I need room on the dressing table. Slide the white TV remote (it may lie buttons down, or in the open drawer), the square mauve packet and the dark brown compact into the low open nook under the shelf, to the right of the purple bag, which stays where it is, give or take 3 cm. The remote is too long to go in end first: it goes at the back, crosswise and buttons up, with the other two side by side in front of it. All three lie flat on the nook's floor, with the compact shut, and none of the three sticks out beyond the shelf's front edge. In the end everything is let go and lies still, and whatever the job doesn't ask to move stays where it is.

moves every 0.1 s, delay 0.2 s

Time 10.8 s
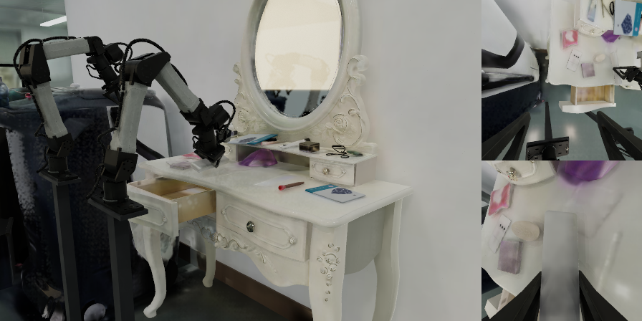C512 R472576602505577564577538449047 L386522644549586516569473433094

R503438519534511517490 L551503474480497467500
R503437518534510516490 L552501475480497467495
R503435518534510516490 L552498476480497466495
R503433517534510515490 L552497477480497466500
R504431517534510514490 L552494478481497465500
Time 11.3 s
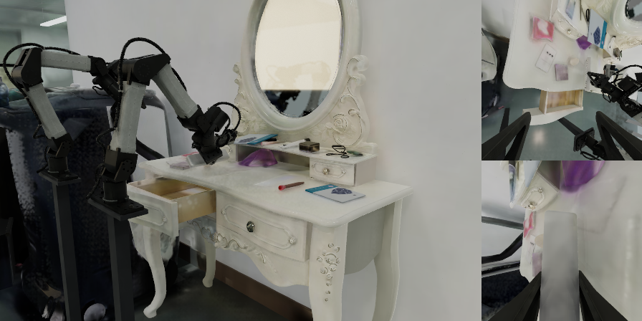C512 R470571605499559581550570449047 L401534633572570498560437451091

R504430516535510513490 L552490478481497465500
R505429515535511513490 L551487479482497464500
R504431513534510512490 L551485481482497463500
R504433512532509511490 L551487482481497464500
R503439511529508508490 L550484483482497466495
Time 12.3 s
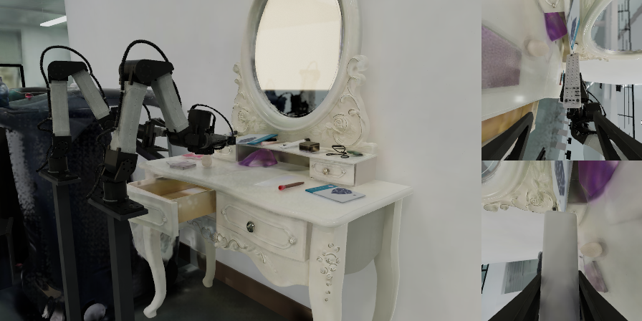C512 R469555610509516598497599485047 L434555614596520482520402499086

R504468503512503495490 L524463505502496485500
R504470502510503494490 L518471504502497488500
R504472502509502493490 L512480502501498492500
R504473502508502493490 L509485502501499494500
R503474502508502492490 L507485501501499494500
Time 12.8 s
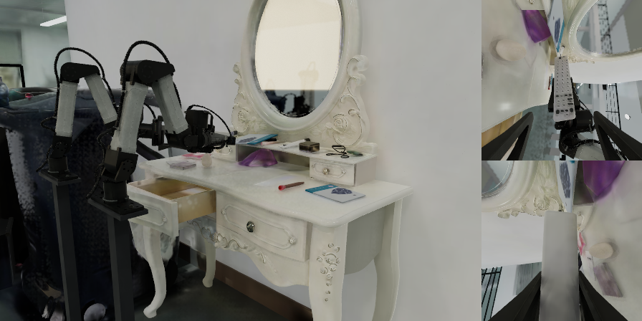C512 R469552610512510599492599491047 L443549613599507485507400502086

R503474502508502492490 L507485501501499494500
R503474502508502492490 L507486501501499494500
R503475502508502492490 L506486501501499494500
R503475502507502492490 L506486500501500494500
R503475502507501493490 L506485500501500494500
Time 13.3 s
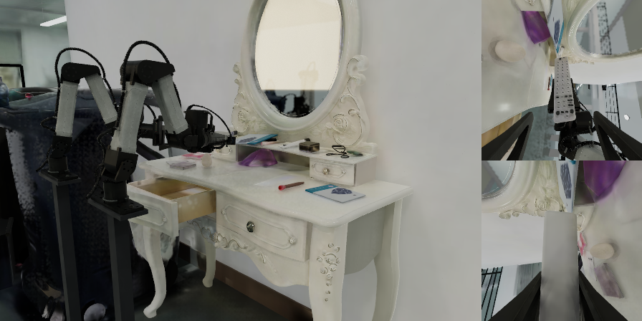C512 R469551610512509599492599492047 L443549614599507486507400502086

R503475502507501493490 L506486500502500494500
R503475502507501493490 L506486500502500495500
R503475502507501493490 L506486500502500495500
R502475502507501492490 L506486500502500495500
R502475502507501492490 L506486500502500495500
R503475502507501493490 L506486500502500495500
R502476502507501493490 L505488500501500495500
R502477502507501493490 L503491500501500496500
R502477502507501493490 L502495500
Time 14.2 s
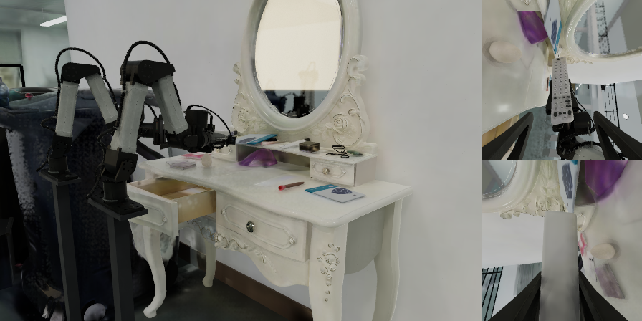C512 R469551610512508599492599493047 L444547614599505486505400501086

R503478502506501494490 L501498500
R502479502506501494490 L501498500
R502479502506501494490
R502479502506501494490
R502479502506501494490
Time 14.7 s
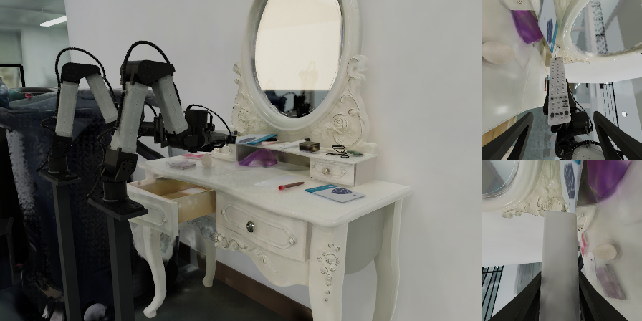C512 R470550611513507599493600494047 L444546614599503486503400501086

R502479502506501494490
R502481501505501495490
R502484501504501496490
R502486501503501497490
R502487501503501497490
R502487501503501497490
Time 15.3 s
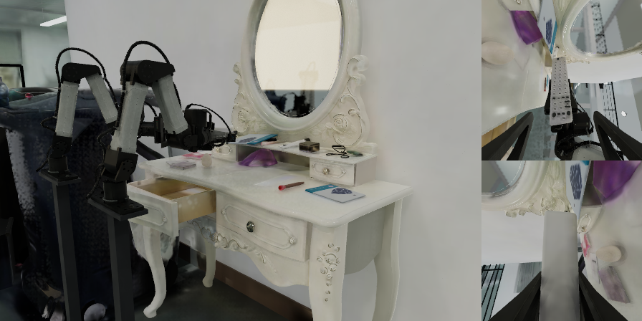C512 R470549611513505599495600496047 L444546614599502486502400501086

R501488501503500497490
R501488501502500497490
R501489501502500497490
R501489501502500498490
R501489501502500498490
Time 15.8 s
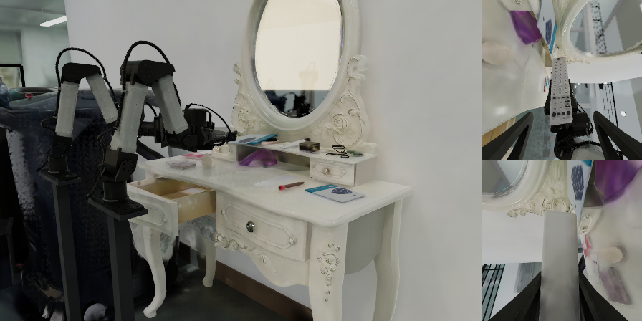C512 R470548611514504599496600497047 L445545614599502486502400501086

R501489501502500498490 L503501498
R501489501502500498490 L506501495
R501489501502500498490 L513501489
R501490501 L518502484
R501490501 L521502482
R501491501 L522504482
R501491501 L519504487500497501500
R501492501 L515505491500497502500
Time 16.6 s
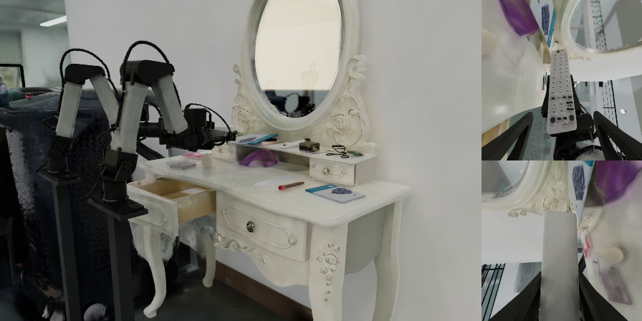C512 R470548611514504599496600497047 L451545607599501484501400500086

R501492501 L511506496499497502500
R501492501 L509507498499497503500
R501492501 L506508499499498503500
R501492501 L504507499500498503500
R501493500 L502507501500499503500
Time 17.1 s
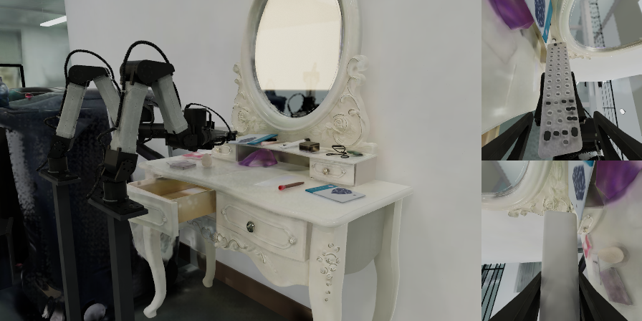C512 R470547611514503599496600497047 L457545602599499485499400500086

R500496500 L501508501500499503500
L500508501500499504460
L500508501500499504460
L500508501500500504470
L499510501500500504488
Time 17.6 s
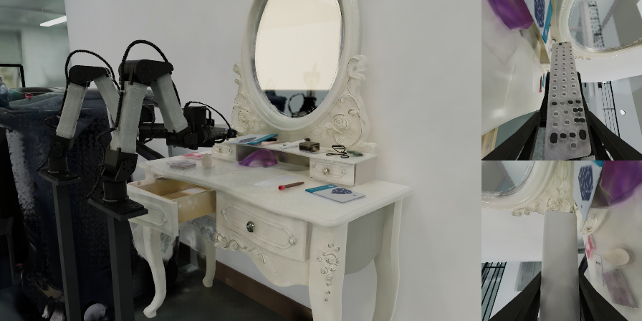C512 R470545611514502599498600499047 L458545602599499486499400500057

L499510500500500504488
L499510500500500505489
L499510500500500504490
L499510500500500504490
L500510500500500504490
L499510500500500504490
L499510500500500504490
L499510500500500504490
L499510500500500505490
L499510501500500504490
L499510500500500504490
L500510500500500504490
L499510500500500504490
L499510500500500504490
L499510500500500504490
L499510500500500504490
L499510501500500504490
L499510500500500504490
L499510500500500504490
L499510501500500504490
L500510500500500504490
L500510500500500504490
L499510500500500504490
L499510500500500504490
L499510500500500504490
L499510500500500504490
L499510500500500504490
R500501500500500500534 L499510500500500504490
R500501500500500500534 L499509500500500504490
R500501500500500500521 L499506500
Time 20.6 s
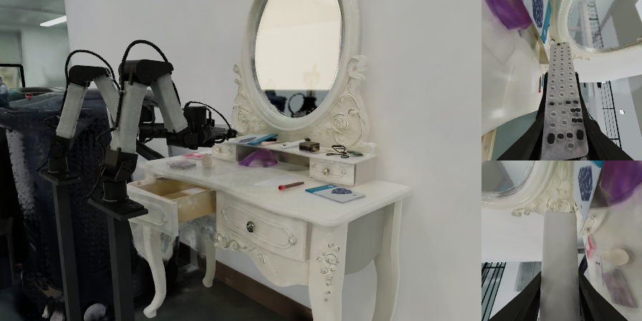C512 R470545611514502599498600499053 L458545602599499486499400500048

L499496500
L499496500
L499496500
R500500495 L499496500
R499500490 L499496500
R497501476500500499508 L499496500
R494500464500500499508 L499496500
R494500456499499497510 L499494500
R494500456497498495506 L499492501501500497490
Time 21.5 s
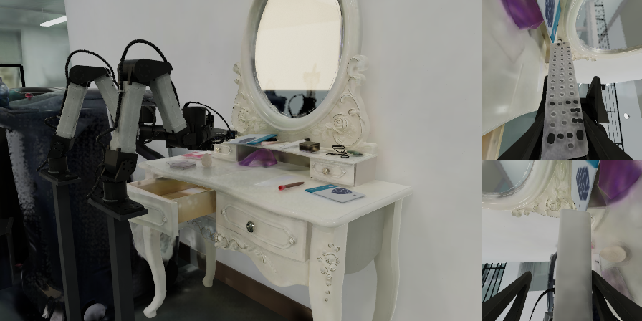C512 R470546608515502599497600498086 L458549602599505486505400501047

R493505462492497490500 L499492501501500497490
R493511467486496486500 L499492501501500497490
R494520473479496483500 L501493500503501496490
R494530475474496482500 L503494499506502496490
R495537476471496481500 L509496498512506495490
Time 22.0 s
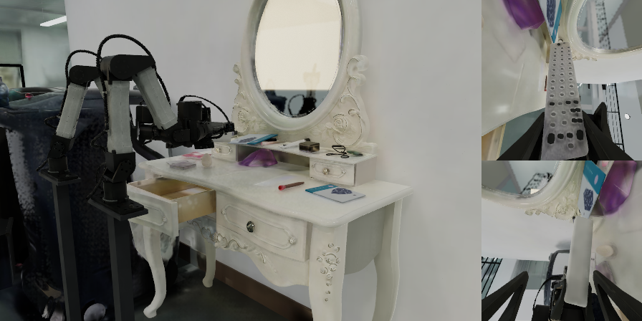C512 R470539592518501598511599497093 L458549602599505486505400501047

R497538477469496481500 L514498497518509495490
R499534476469496480500 L520497495523512493490
R499531475470497479500 L522494495526514492490
R500531473470498478500 L522494496528515492490
R501531472469499478500 L521498496529516493490
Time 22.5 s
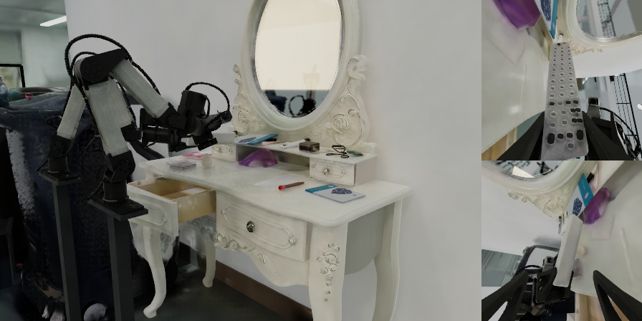C512 R470542584520522595540587471093 L461552600598507480504401484047

R503529471469499478500 L520501494529516494490
R504526470470500478500 L520503493529516495490
R504526469470500477500 L519505493528516495490
R504525469470500477500 L519506495528516495490
R505523470471500478500 L519506496528516495490
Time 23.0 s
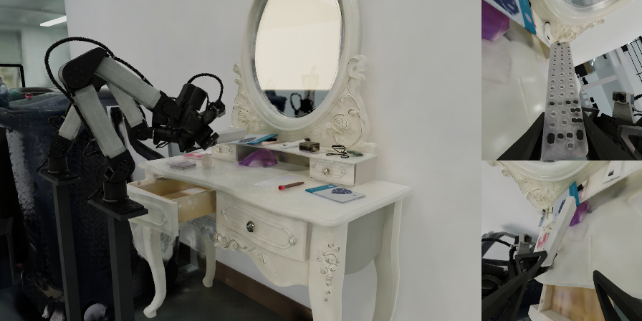C512 R471545576530541586564559450093 L469553598593510466492412453047

R504522471472500479500 L518507496528516496490
R503521473474500482500 L518508496528516496490
R502521475476500485500 L518509496528516497490
R500523478478500489500 L517511496528516497490
R498525481480499492500 L516512496528516498490
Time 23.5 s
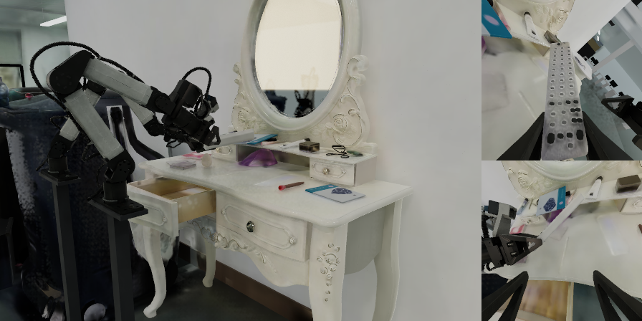C512 R473546568546550574575522438093 L477556596587519455478434428047

R496525484483499496500 L516513494527516498490
R494525486486499499500 L515513493527517498490
R493525489489499502500 L515514493527517499490
R492525491491499504500 L514514492526517499490
R492524493492499505500 L514514490526517499490
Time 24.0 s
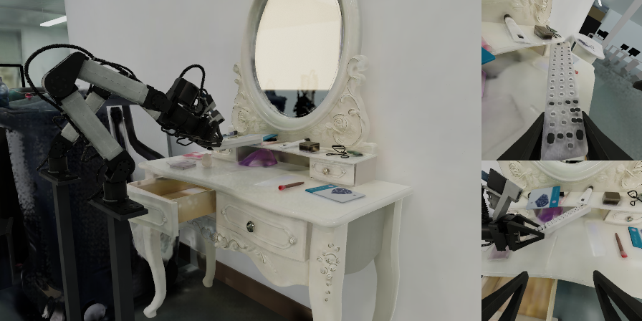C512 R475546564554552567577503436093 L485559597581533452463464414047

R492523493492499505500 L513515488526517500490
R492523493492499505500 L513516489526516500490
R492523493493500505500 L513517491525514500490
R492522494493500505500 L513520493522512501490
R492522494493499506500 L513522494520511502490
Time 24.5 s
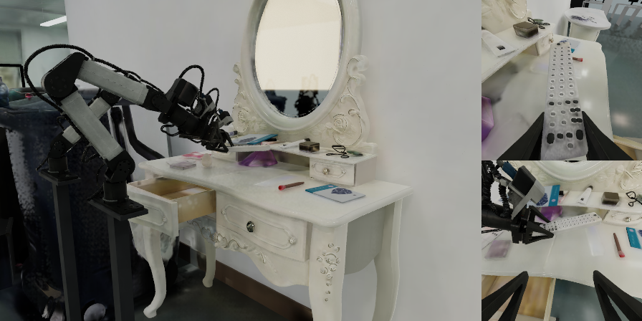C512 R475547564554552566577501436093 L492562595574546451446496416047

R493521494493499506500 L514525494515509502490
R493521494494499506500 L514526494511507503490
R493521493494500505500 L514528494506505503490
R493521493494500505500 L515528494503503503490
R494521493494500505500 L514528494500502503490
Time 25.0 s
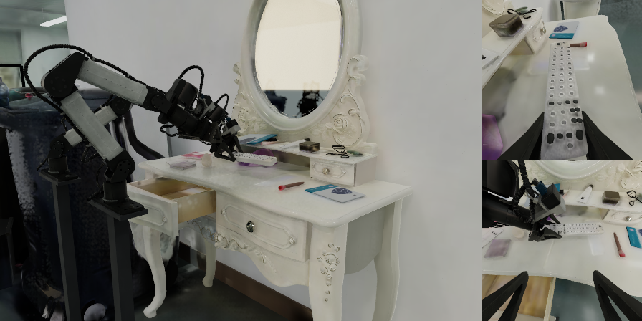C512 R475547564554553566577501436093 L500570593569556455437516424047

R494520494494500505500 L514525494
R494520494494500505500 L509520494
R494520494494499505500 L504516494
R493520494494499505500 L500511494
R493520494494499505500 L500510494
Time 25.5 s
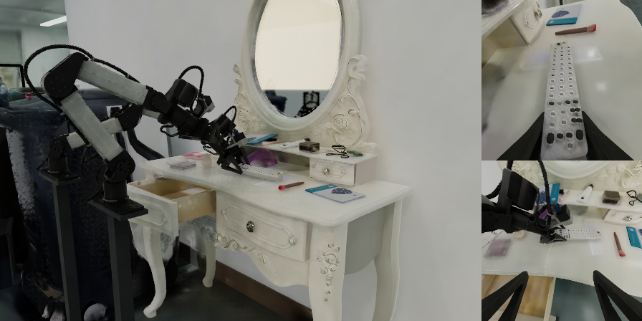C512 R475547563554553566577501436093 L505581593568558456436517425047

R494520494494500505500 L500512494
R494520494494500505500 L500514494
R494520494494500505500 L500514494
R494520494494500505500 L499514494498501502490
R494520494494499505500 L499514494498501502490
R494519494494499505500 L498514494498501502490
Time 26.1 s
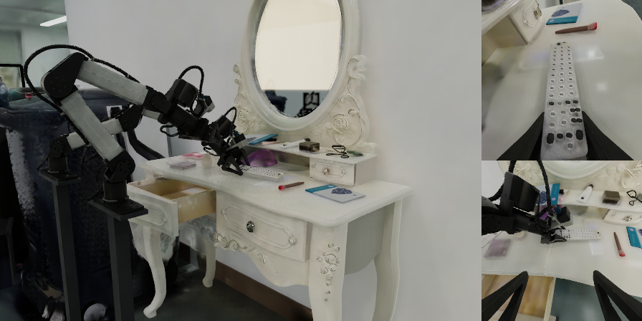C512 R475547563554553566577500436093 L506582593569558456436518425047

R494518495494499505500 L498514494498501502490
R495517495495500505500 L498514494498501502490
R495517495495500505500 L498513494497501503490
R495516495495500504500 L498514494497501503490
R495516495495500504500 L497513494497501503490
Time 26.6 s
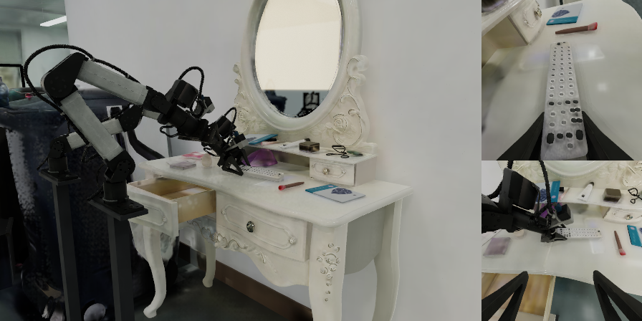C512 R474548563553554565577500436093 L506582593569557456436519425047

R495516495495500504500 L497513494497501503490
R495516496495499505500 L497513494497501503490
R495516496495499505500 L497513494497501503490
R495515496496499504500 L497513494497501503490
R496513497496500504500 L497513494498501503490
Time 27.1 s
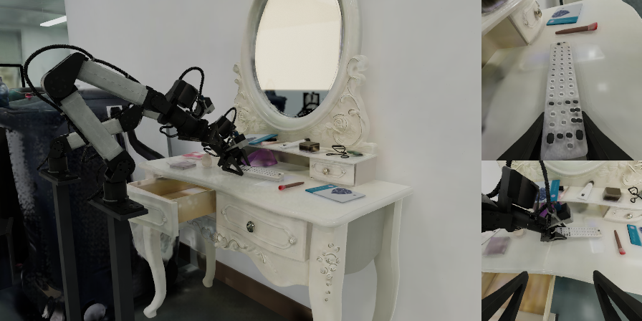C512 R474549563553555565577500436093 L506582593569557456436519425047

R497513497497500503500 L496513495498501504490
R497512497497500503500 L496513496498501504490
R497511497497500503500 L495513496498500505490
R497510498497500503500 L495512496498500505490
R498509498497500503500 L495513496498500505490
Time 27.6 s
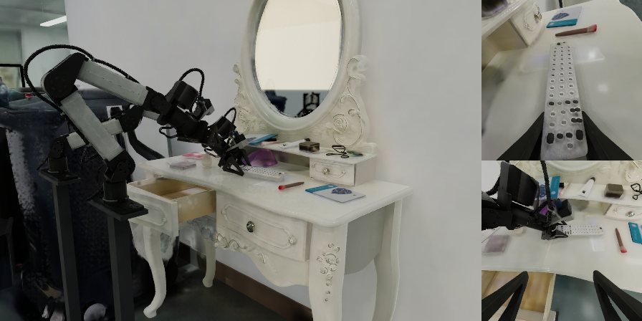C512 R474550563553556564577500436093 L507582593570556455436519426047

R497509498497499503500 L495513496498500505490
R497509498497499503500 L495513496498500505490
R497509498497499503500 L495513496498500505490
R498509498497500502500 L495513496498500505490
R498509498497500502500 L495512497499500505490
R498508498498500502500 L495512497499500505490
R498508498498499502500 L495512497499500505490
R498508499498499502500 L495512497500500505490
R498508498498500502500 L495511498500500505536
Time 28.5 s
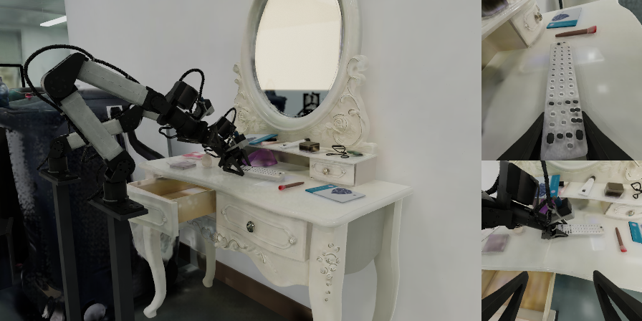C512 R474550562553556564577500436093 L507582593570555454436519425047

R498508498498500502500 L495512498500500505536
R498508498498500503500 L494513498500500505522
R498508498498500503500 L493515498500500506500
R498508498498500502500 L493515498500500506500
R499507498 L493515498500500506500
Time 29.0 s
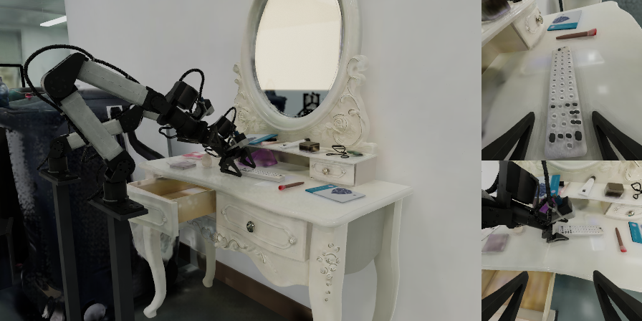C512 R474550562553556564577500436093 L507581592570554454436519425082

R499507498 L491511500500500506500
R499507499 L489507501500500506500
R499507499 L485495505500500506500
R498507499 L480483509500500506500
R498507499 L476469513501500506500
R498507499 L475456518502500504500
R498507499 L471443523502498502500
R498507499 L469431528502495499500
R498507499 L456419537501487498500
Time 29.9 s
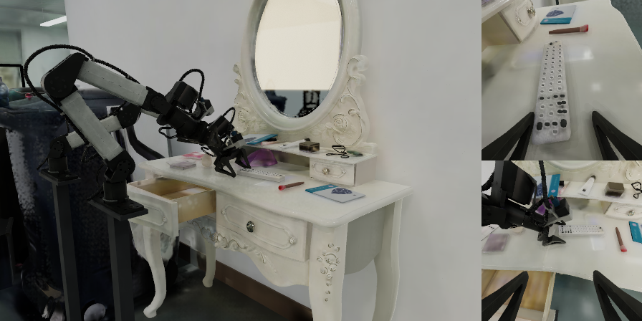C512 R474550562552557564577500436093 L501582591564559452434511426082

R499506499 L448408544501480496500
R499505499 L443401549502474494500
R500503499 L447398552503470490500
R496503506 L447404552503468491500
R492504512 L443413552502467493500
